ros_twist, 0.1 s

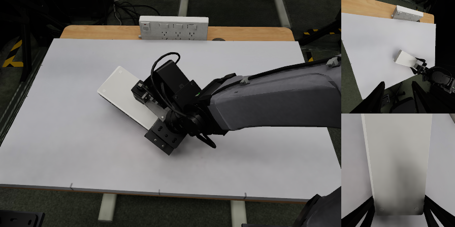R 252 -47 38, 46 28 -84, 79 -57 23, 88. L 332 205 280, 23 -45 -86, -13 -89 43, 57. Camera -76 -89 552, 57 6 -82, 6 -100 -4

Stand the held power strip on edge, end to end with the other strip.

right_twist: {linear: {x: 0.018, y: -0.015, z: 0.018}, angular: {x: 0.21, y: -0.53, z: 0.78}}
right_gripper: {position: 0.047}
left_twist: {linear: {x: 0.000, y: 0.000, z: 0.000}, angular: {x: 0.00, y: 0.00, z: 0.00}}
left_gripper: {position: 0.056}
